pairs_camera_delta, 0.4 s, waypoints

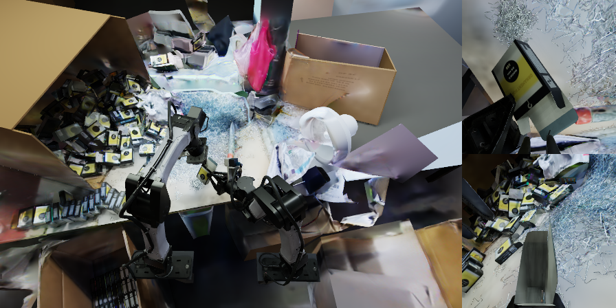R -79 84 979, -79 -45 42, 54 -17 82, 22. L -105 26 932, 19 47 86, 5 -88 47, 10. Camera 978, 1 -51 -86

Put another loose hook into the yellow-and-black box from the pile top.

R: position x=+12 y=+0 z=+7 rotation rx=+8.1 ry=+0.7 rz=-7.5 grip=-3 | L: position x=-11 y=-19 z=-8 rotation rx=+6.7 ry=+2.1 rz=+11.4 grip=+62
